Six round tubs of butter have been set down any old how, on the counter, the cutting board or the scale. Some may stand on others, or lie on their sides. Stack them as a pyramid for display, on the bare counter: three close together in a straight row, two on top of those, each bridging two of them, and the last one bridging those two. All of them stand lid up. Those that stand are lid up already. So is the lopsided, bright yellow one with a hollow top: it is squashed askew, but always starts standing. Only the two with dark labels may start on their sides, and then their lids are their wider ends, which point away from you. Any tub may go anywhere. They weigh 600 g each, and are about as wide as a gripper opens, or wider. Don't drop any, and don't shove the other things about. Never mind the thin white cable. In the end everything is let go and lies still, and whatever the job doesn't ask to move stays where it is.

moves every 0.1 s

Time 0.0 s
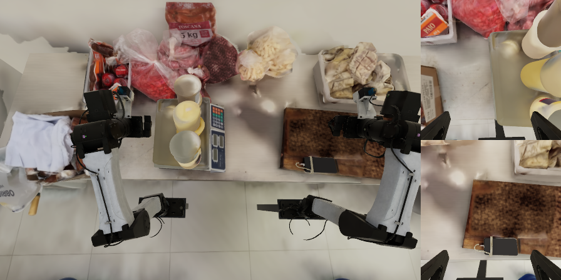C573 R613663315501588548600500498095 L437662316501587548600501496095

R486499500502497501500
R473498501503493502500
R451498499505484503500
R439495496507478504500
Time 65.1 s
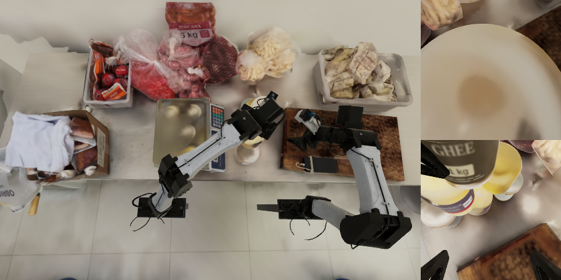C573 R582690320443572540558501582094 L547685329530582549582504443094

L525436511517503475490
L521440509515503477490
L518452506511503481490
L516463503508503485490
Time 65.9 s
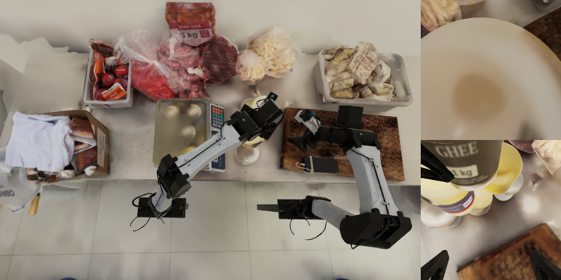C573 R582690320443572540558501582094 L547686330532581550582504443094

L509482499503502491500
L509479497503502491500
L504473492503501491500
L498469487502500492500
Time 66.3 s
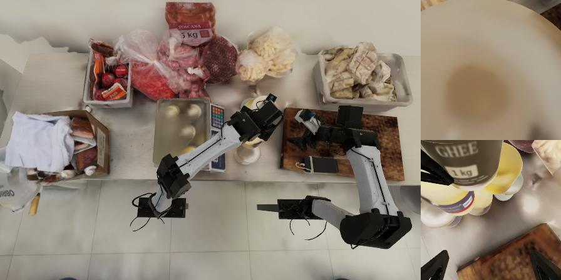C573 R582690320443572540558501582094 L546688329530582549582504443094

L489457476502500492500
L483442465503501491500
L481428463503502488500
L481420466504502486500
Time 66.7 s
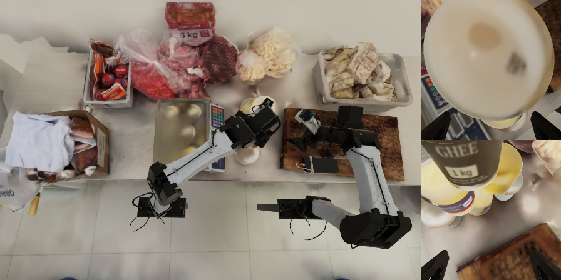C573 R582690320443572540558501582094 L540681320528584547581505442094

L483430477504500487500
L486439485504499488500
L487462488503500492500
L486479488502500495500
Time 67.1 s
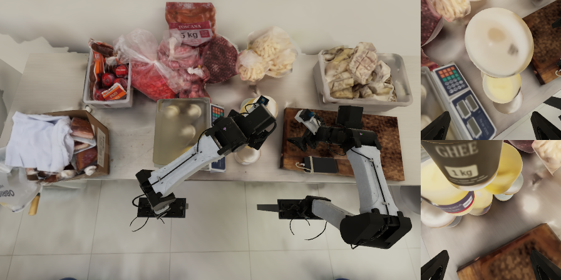C573 R582690320443572540558501582094 L533668315529583547582504443094

L491483491502500495500
L497482495503500493500
L504478498504500491500
L506477499504501490500
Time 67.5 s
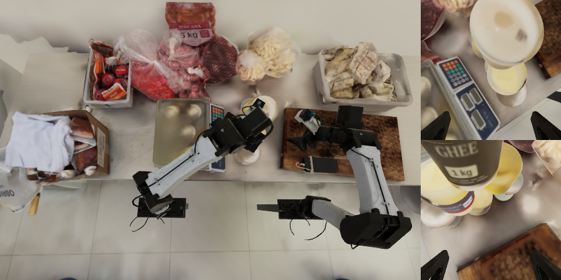C573 R582690320443572540558501582094 L529669313525585546582506443094

L507477499504501489500
L508477500505501489500
L508478500504501489500
L508483500503501491500
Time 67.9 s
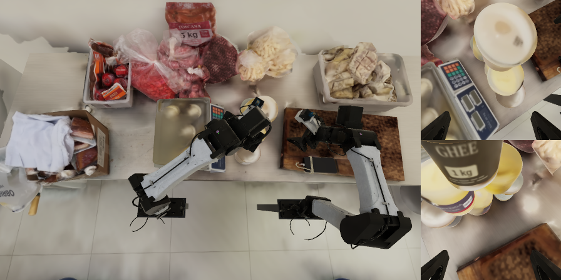C573 R582690320443572540558501582094 L529665313530582549582504443094

L508491500502501494500
L507499500500501497500
L505502500
L502503500
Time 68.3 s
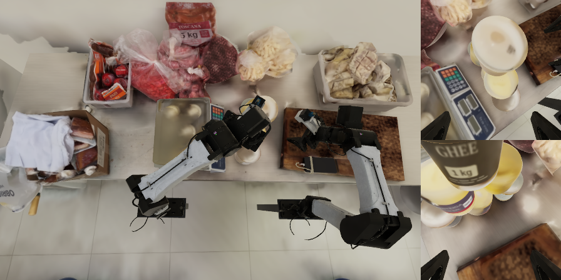C573 R582690320443572540558501582094 L531663313534580550582501443094

L501503500
L500503500
L500503501
L500503501
L500503500
L500503501
L500503500
L500502501
L500502500
L500502500
L500502500
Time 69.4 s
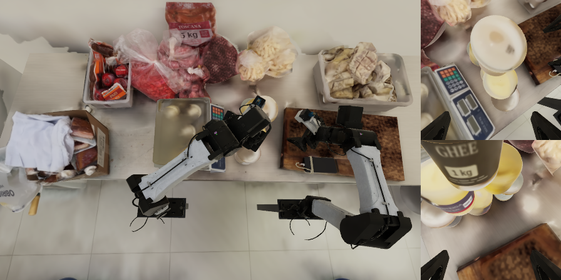C573 R582690320443572540558501582094 L531663313534580549582500443094

hold
hold
hold
hold
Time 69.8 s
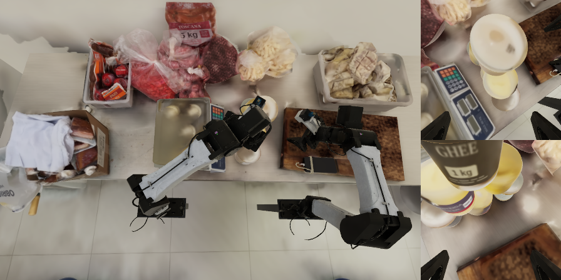C573 R582690320443572540558501582094 L531664313534580549582501443094

hold
hold
hold
hold
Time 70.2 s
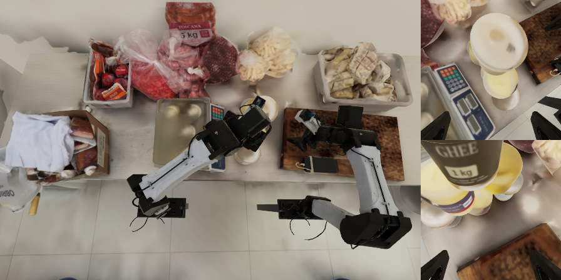C573 R582690320443572540558501582094 L531664313534581549582501443094

hold
hold
hold
hold
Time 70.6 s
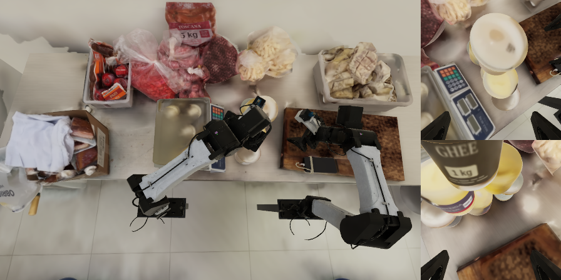C573 R582690320443572540558501582094 L531664313534581549582501443094

hold
hold
hold
hold
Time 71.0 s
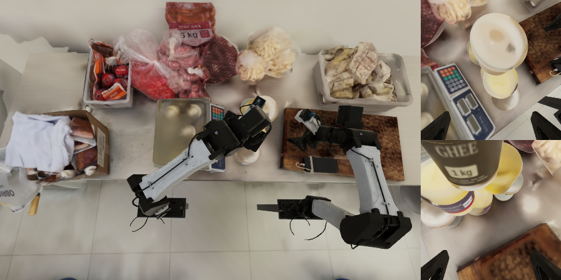C573 R582690320443572540558501582094 L531664313534581549582501443094

done
